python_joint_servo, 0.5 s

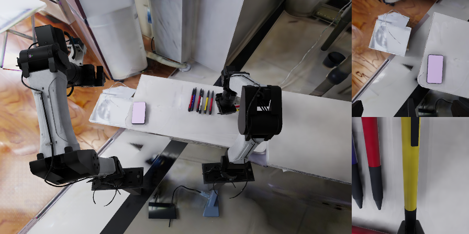R joints -3 96 56 -51 0 79, 273 -246 31, 0 1 -100, -99 -12 0, 9. L joints 12 77 97 -83 7 11, 280 269 304, 47 -2 -88, -1 -100 2, 95. Camera -159 -13 841, 46 -1 -89, -5 -100 -1
right.servo_j([-0.058, 1.673, 0.985, -0.883, -0.005, 1.382])
right.gripper.move(0.009)
left.servo_j([0.212, 1.344, 1.696, -1.445, 0.119, 0.184])
left.gripper.move(0.095)

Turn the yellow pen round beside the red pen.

right.servo_j([-0.116, 1.741, 1.003, -0.849, -0.007, 1.383])
right.gripper.move(0.003)
